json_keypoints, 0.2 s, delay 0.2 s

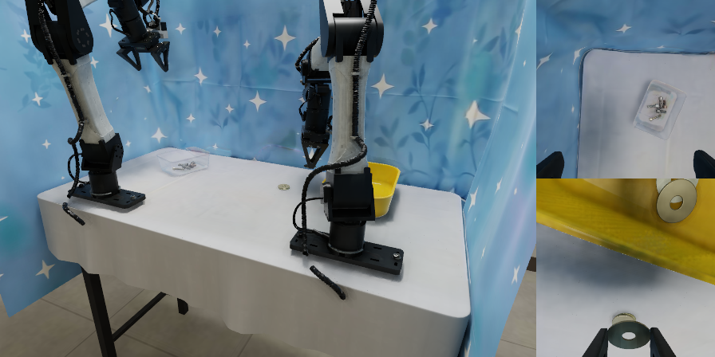R 280 -145 77, -7 5 -100, -93 -36 5, 31. L 269 349 307, 45 1 -89, 2 -100 0, 94. Camera -552 -388 370, 85 38 -37, 40 -91 0
{"right": {"points": [288.9, -151.4, 196.6, 304.1, -135.9, 75.9, 256.3, -154.4, 78.4]}, "left": {"points": [215.4, 347.7, 414.1, 270.6, 292.5, 306.7, 268.0, 406.3, 307.2]}}

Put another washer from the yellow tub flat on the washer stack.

{"right": {"points": [269.0, -110.0, 200.3, 285.6, -96.5, 80.0, 242.5, -114.5, 81.1]}, "left": {"points": [215.3, 347.6, 414.1, 270.5, 292.3, 306.7, 267.9, 406.3, 307.2]}}
